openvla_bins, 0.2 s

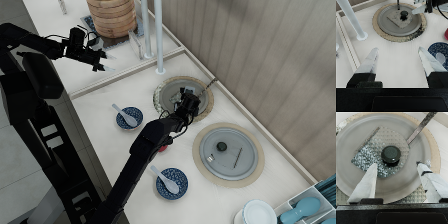R 98 -41 1079, 23 -38 90, 96 22 -16, 62. L -237 -207 1017, 91 23 34, 1 82 -57, 63. Camera 920, -1 -57 -82

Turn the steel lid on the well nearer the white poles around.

126 126 130 128 123 124 160 128 128 128 128 128 128 159
